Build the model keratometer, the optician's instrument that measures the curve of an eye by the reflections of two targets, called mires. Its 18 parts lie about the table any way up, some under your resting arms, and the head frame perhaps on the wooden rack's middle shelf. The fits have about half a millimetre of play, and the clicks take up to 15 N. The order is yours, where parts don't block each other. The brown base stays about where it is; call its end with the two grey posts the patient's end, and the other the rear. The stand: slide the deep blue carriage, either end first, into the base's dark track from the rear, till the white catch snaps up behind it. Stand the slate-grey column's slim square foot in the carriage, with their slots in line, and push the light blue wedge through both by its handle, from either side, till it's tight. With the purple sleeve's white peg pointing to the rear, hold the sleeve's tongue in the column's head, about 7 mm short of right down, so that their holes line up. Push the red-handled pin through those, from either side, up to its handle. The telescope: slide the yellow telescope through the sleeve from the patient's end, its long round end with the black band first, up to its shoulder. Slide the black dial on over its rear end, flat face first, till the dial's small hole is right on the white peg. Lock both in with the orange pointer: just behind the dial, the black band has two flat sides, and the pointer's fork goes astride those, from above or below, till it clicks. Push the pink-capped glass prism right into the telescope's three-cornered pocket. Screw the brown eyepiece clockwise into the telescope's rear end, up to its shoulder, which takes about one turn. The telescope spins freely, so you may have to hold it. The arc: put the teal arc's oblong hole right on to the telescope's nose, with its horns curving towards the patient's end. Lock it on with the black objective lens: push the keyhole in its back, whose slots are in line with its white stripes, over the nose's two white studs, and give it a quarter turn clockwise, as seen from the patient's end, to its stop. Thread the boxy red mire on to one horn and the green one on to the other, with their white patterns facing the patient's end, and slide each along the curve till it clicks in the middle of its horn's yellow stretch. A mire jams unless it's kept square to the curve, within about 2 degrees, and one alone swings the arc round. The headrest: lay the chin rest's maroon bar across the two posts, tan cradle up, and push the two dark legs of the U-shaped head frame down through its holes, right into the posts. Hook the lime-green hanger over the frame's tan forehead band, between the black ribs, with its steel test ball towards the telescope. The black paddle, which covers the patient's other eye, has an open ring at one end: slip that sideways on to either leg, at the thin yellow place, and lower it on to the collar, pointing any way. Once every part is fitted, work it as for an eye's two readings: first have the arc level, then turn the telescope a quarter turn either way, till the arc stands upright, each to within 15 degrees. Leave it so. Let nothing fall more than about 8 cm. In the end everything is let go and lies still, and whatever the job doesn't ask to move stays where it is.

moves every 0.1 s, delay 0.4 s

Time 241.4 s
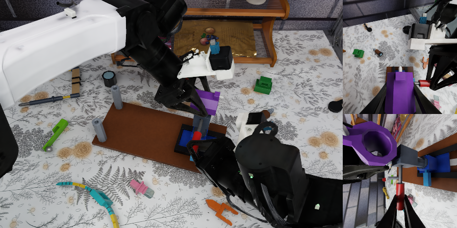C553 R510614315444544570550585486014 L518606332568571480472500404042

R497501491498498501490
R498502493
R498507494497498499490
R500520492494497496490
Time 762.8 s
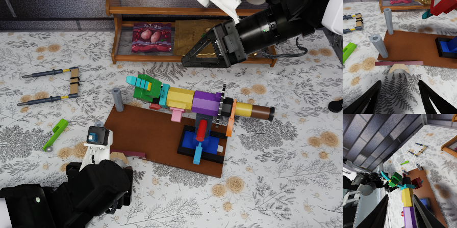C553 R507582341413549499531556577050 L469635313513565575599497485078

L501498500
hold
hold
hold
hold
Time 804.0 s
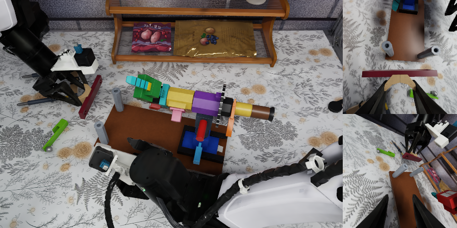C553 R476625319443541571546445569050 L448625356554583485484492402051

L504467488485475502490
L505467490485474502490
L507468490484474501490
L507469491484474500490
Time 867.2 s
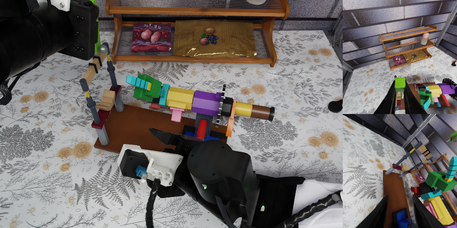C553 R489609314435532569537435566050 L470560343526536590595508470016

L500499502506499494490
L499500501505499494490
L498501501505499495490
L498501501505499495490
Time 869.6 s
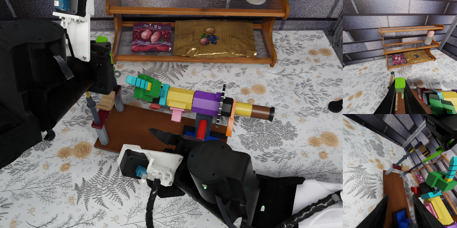C553 R489609314435532569537435566050 L470580347524527593597500475016

L496495498
L496496498
L497495498
L499494498
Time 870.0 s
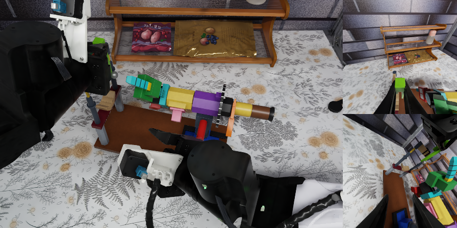C553 R489609314435532569537435566050 L469581348523527593597500476016

L500493498
L500493498
L499494498
L499494498
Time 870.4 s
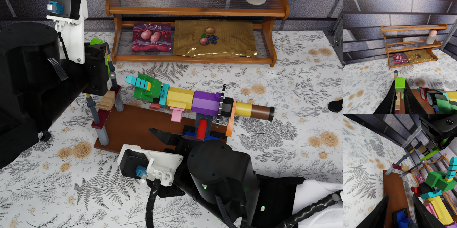C553 R489609314435532569537435566050 L468582348523527593597500476016

L500497498
hold
hold
hold
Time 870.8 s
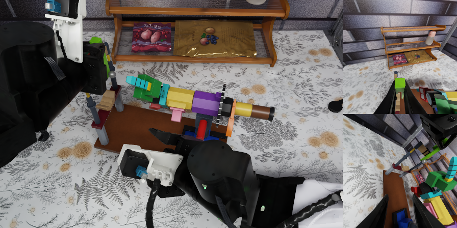C553 R489609314435532569537435566050 L467580348524526593597499475016

hold
hold
hold
hold
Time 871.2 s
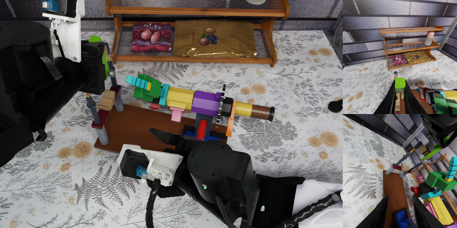C553 R489609314435532569537435566050 L467580347525526593597500474016

L500503500498498500490
L500506500496497501490
L500506501497497501490
L500506501497497501490
L500504502497498501490
L500504502497498500490
L500504502498498500490
L500503502
L500502502
hold
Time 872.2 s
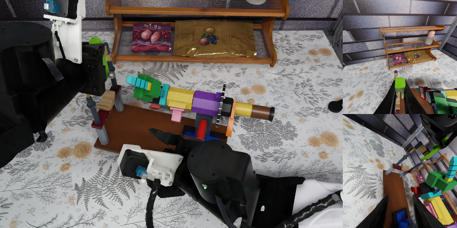C553 R489609314435532569537435566050 L467581347525526593597500475016

L500497501
L500495500
L501495500
L500497500
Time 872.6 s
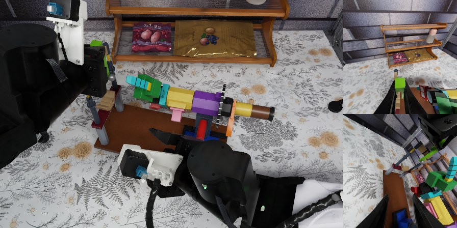C553 R489609314435532569537435566050 L467583347523529593597500476016

hold
hold
hold
hold
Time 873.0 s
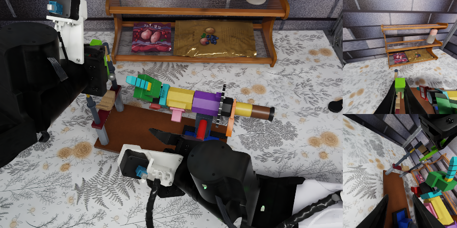C553 R489609314435532569537435566050 L467582347523528593597499476016

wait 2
L497499501
L495500501
L496500501
L495501501
L495502500
L495503500
L496503499
L498504498
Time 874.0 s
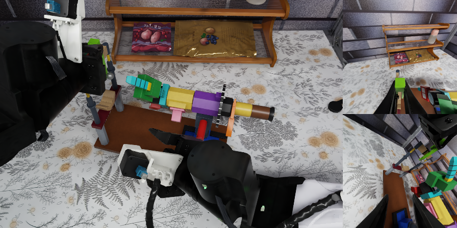C553 R489609314435532569537435566050 L466582348522528593597499477016

L499504498
L499505498
L499505498
L500505498
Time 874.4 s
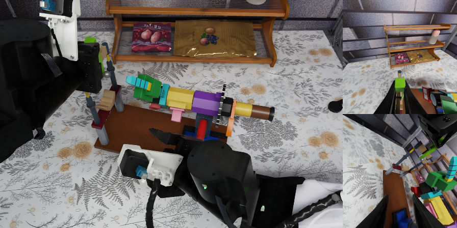C553 R489609314435532569537435566050 L465582349521528594598499478016

L500504498
L500503499
hold
hold
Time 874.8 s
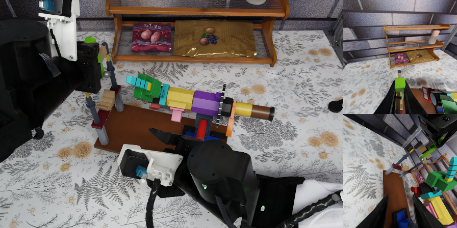C553 R489609314435532569537435566050 L465582348522528593597499477016

hold
hold
hold
hold
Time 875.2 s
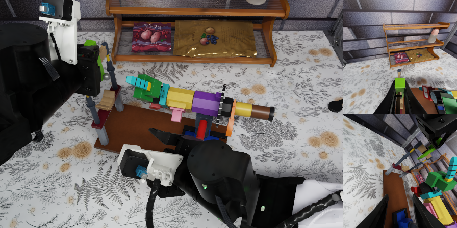C553 R489609314435532569537435566050 L465583348523528593597499476016

hold
L498501500
L497502500
L497502500
L497503500
L499502500
L499502500
hold
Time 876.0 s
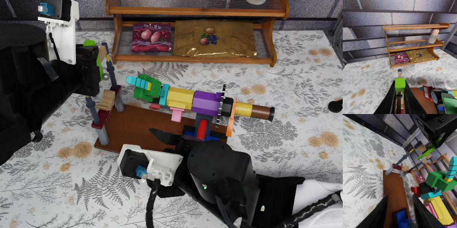C553 R489609314435532569537435566050 L464583348523528593597499476016

hold
hold
hold
hold
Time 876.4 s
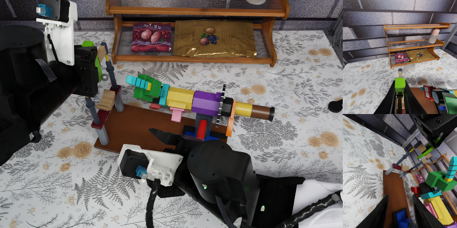C553 R489609314435532569537435566050 L463583348523528593597499476016

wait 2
L500502500
L499504501
L499505501
L499505501
L500505500
L500505500
L501505501
L501505501
L501505501
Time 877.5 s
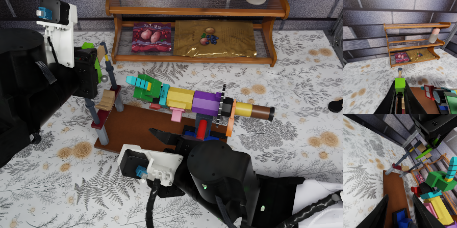C553 R489609314435532569537435566050 L463584348523528593597499476016

L501505501
L500505501
L500505501
L500505501
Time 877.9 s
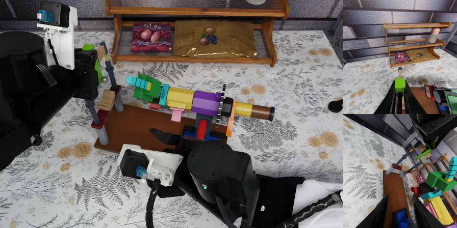C553 R489609314435532569537435566050 L463585348523527593597499476016

L501505501
L500505501
L500505501
L500504500
L500504500
L500504500
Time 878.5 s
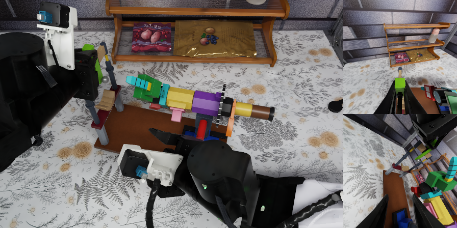C553 R489609314435532569537435566050 L463585348523527593597499476016

L500504500
L500504500
L500504500
L500504499
L500504499
L500504499
L500504499
L500504499
L500504499
L500504499497501501490
L500503499496501500490
L500504499496501500490
L500498500
L499497500
L499498500
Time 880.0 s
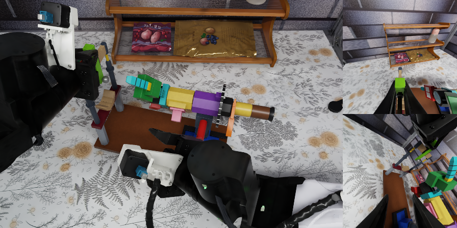C553 R489609314435532569537435566050 L463585348524527593597499476016

L499499500
L499500500
hold
hold
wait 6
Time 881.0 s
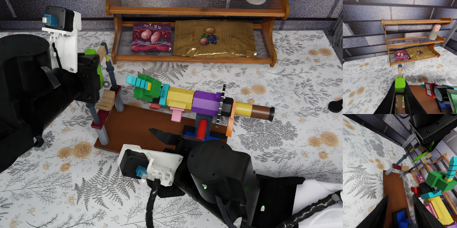C553 R489609314435532569537435566050 L463588348524530592597499475016

hold
R502488497494498503511 L500500500500500500528
R505476493488495506511 L500500500500500500528
R509464486483493509506 L500499500500500500523
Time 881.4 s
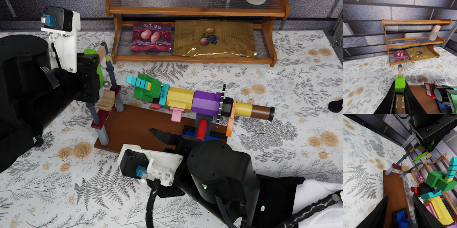C553 R489609314435532569537435566050 L463588348524530592597498475016

R510459479481490510500 L502489502503500498500
R507475477482490506500 L502485503505500497500
R510488473481489502500 L501477500505500497500
R513493469480489500500 L500471496505500497500
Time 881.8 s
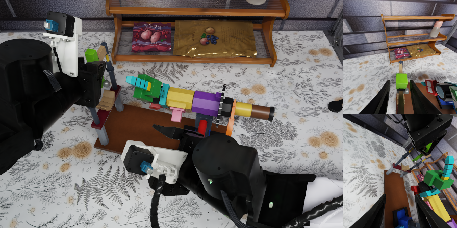C553 R491605313433534566538439570060 L463592347524534591597499475042

R515490470481490501500 L500467493505500497500
R521478463480489503500 L498455487504500498500
R526474457477488504500 L496450481503500499500
R529478455476488503500 L496458481499502501500
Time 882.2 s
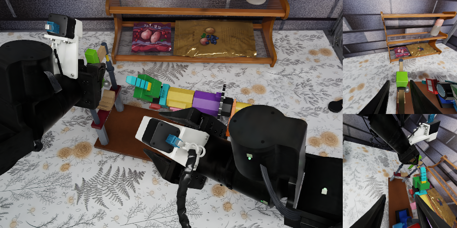C553 R494592308424534555538454580060 L463592347523534591597499475043

R529484456477489502500 L495472483494502503500
R527493457477490499500 L495488487489503505500
R519503468482492497500 L497499490490503505500
R520501469482493497500 L498505491488504505500
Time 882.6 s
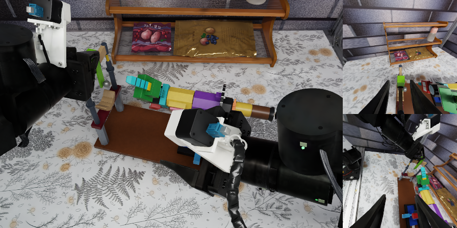C553 R500584300418536544533468589060 L462582345525531592597498475043

R523498468482493498500 L498509492486505506500
R527491463481493500500 L499507493485506506500
R520493469485494500500 L500503494489505504500
R521494467484494500500 L500506492488506504500
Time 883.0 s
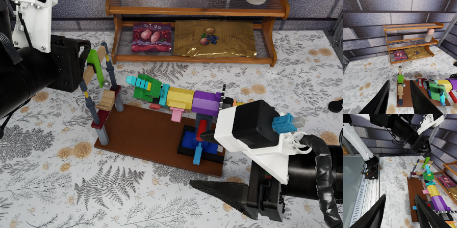C553 R509576288412538529526486596060 L461574340526537589596498473043

R523495466482494499500 L499509491487507504500
R528495462480494498500 L499508492485507504500
R522495470484495499500 L500504492489506503500
R522495467483495499500 L501505490488507502500
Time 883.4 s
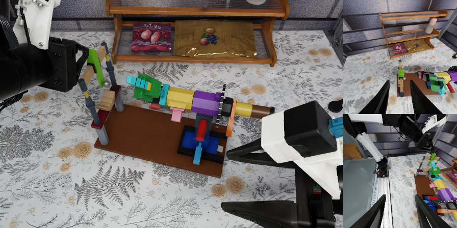C553 R516572280410538520521499598060 L460576339527549583595498470043

R523497465480496498500 L500506488486507501500
R526495462479496498500 L499506488485507501500
R529491459477497498500 L499505484482507500500
R530493458474498497500 L499506480480508499500
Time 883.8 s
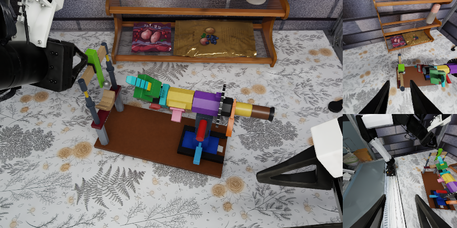C553 R522568272409539512518511598060 L459579338529560575594496467043

R524497465477498496500 L499504481483507499500
R522496467475500495500 L499502476481507498500
R520494468473502494500 L499501471478508497500
R516489472471505494500 L500499477483506497500
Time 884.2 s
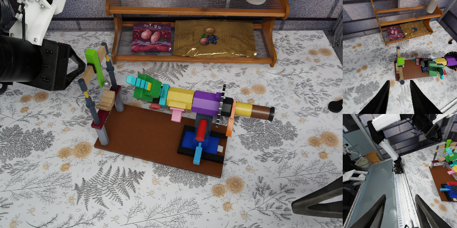C553 R529565264408539504516527595060 L458581336532570564593491464043

R511489473469503494500 L501500482489505498500
R503491481468502493500 L503502485494505499500
R499491490468505493500 L502500491497504500500
R494490504470510492500 L502498495499503500500
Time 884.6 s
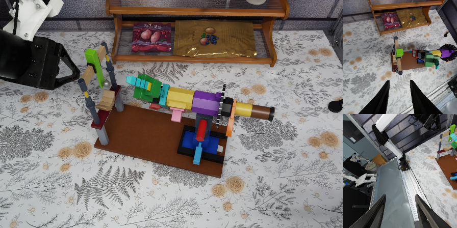C553 R537560255408540501521546586060 L456581331536580548591481463043

R491491513471512492500 L501497496
R489492521473513492500 L501496498
R487493527475513493500 L501496499
R490496519482510495500 L501498500
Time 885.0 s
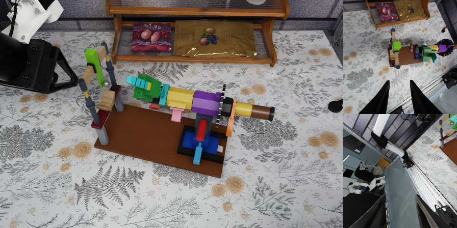C553 R538554252410543498530565570060 L456582328538583541590477462043

R491497527486513494500
R492497536489516494500
R491498540489516494500
R492504535489512494500
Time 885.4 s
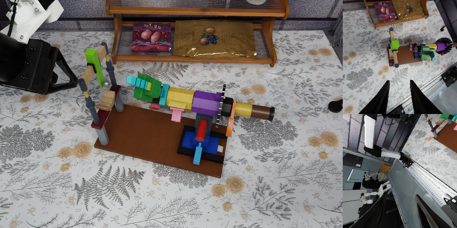C553 R534551260413549498542577548060 L457581327539583540589477461043

R495506525491508494500
R498503519494507496500
R500501515496506497500
R500502513496505497500
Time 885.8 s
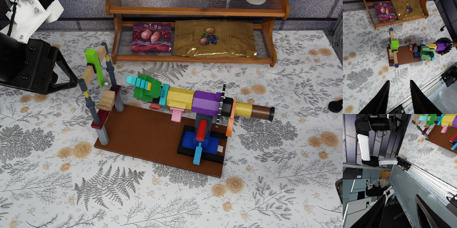C553 R531549270415553505552579532060 L457581327539583540589477461043

R500503511497504497500
R499503510496503497500
R499503509496503497500
R499502510497503497500
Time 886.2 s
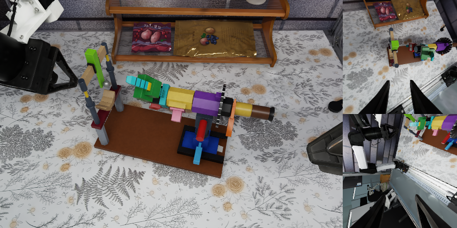C553 R530550276418556508556579524060 L457581327539583540589477461043

R500502508497503497500
R501502506498502498500
R501502503
R501502501
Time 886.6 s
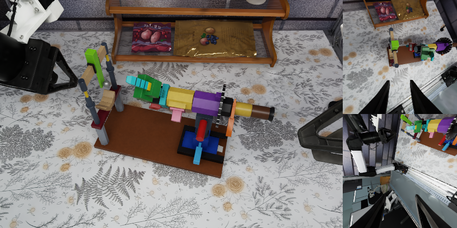C553 R530550279419558509558579520060 L457581327539583540589477461043

hold
hold
hold
hold
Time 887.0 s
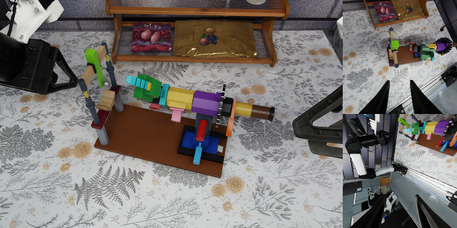C553 R529550281420559510560578518060 L457581327539583540589477461043

hold
R500504514497504497500
R499507529495509495500
R498510541493512493500
R498509532494509495500
R501509533496510495500
R503509535497511496500
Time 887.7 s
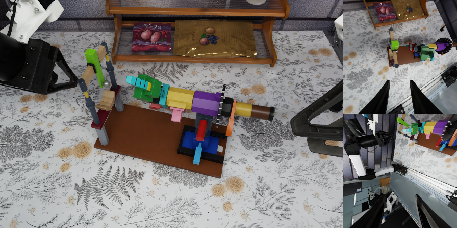C553 R529551283421560511561578515060 L457581327539583540589477461043

R504508540497513495500
R502506532498510496500
R503509534498510496500
R505511535498511495500
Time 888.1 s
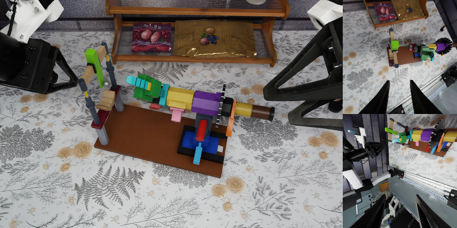C553 R528555295427567513568573502060 L457581327539583540589477461043

R507514542498513494500
R504511533499510495500
R507512533499511495500
R509513534499512495500
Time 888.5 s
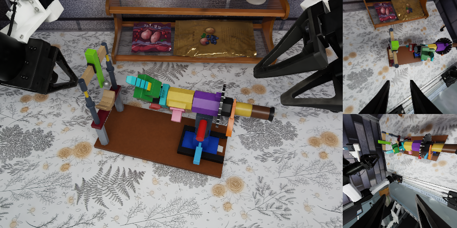C553 R529558304432571516571570492060 L457581327539583540589477461043

R512517541498514494500
R509514533499510495500
R510515533499510495500
R512515533500511494500
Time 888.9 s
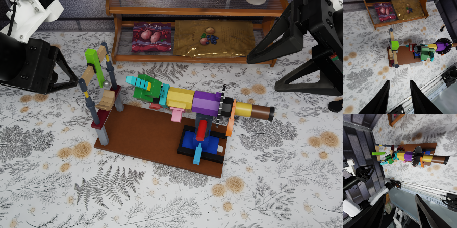C553 R530563314438576520574565482060 L457581327539583540589477461043

R515519538499513493500
R512515531500510494500
R514516531500511494500
R516517531500512493500
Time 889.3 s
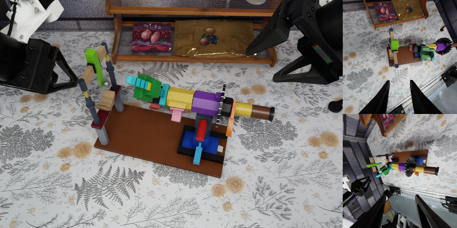C553 R534569325446581524575559470060 L457581327539583540589477461043

R520522535499513492500
R515519528499510494500
R517521528499511493500
R520521527500512492500
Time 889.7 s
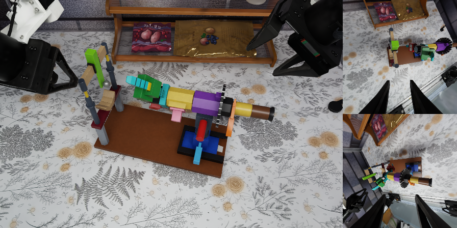C553 R538575334454585527576553461060 L457581327539583540589477461043

R524527531499513491500
R520524524498511493500
R521528523498511492500
R524529522498512491500
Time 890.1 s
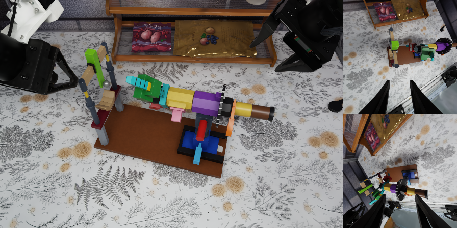C553 R542581342463588529575547453060 L457581327539583540589477461043

R528533525497514489500
R523528520498511491500
R525529518498511491500
R528530517498512490500
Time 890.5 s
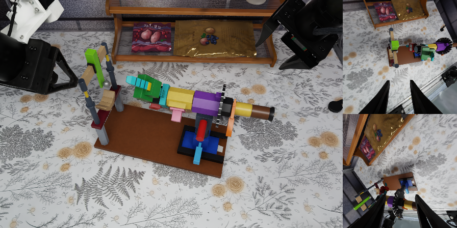C553 R548587350472591532572541445060 L457582327539583540589477461043

R533533520498514488500
R526529516498511490500
R527530513498512490500
R531529512499513489500
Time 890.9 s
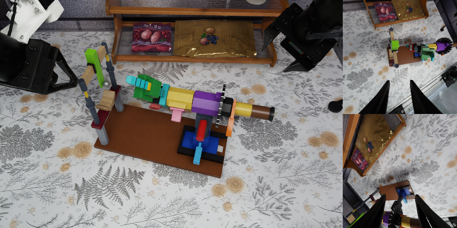C553 R554594355482593532570535438060 L457582327539583540589477461043

R536532513499514487500
R540536512499515485500
R541536510499515484500
R540532508500515485500
